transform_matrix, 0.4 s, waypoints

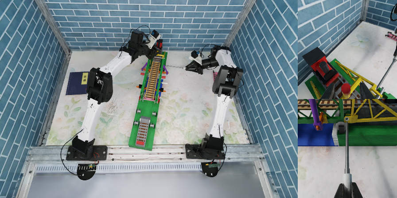R 500 -260 101, 14 84 -52, 98 -18 -1, 12. L 572 -65 189, 51 -75 -42, -83 -56 1, 36. Camera -171 13 890, 49 -3 -87, -1 -100 2
right matrix: 0.105 0.984 0.143 0.500 0.511 -0.177 0.841 -0.260 0.853 -0.015 -0.521 0.101; gripper: 0.012
left matrix: 0.239 -0.828 0.508 0.572 -0.343 -0.561 -0.753 -0.065 0.908 0.005 -0.418 0.189; gripper: 0.036

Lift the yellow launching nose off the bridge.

right matrix: 0.106 0.984 0.142 0.500 0.511 -0.176 0.842 -0.260 0.853 -0.017 -0.521 0.101; gripper: 0.000
left matrix: 0.240 -0.827 0.509 0.573 -0.342 -0.562 -0.753 -0.066 0.908 0.007 -0.418 0.186
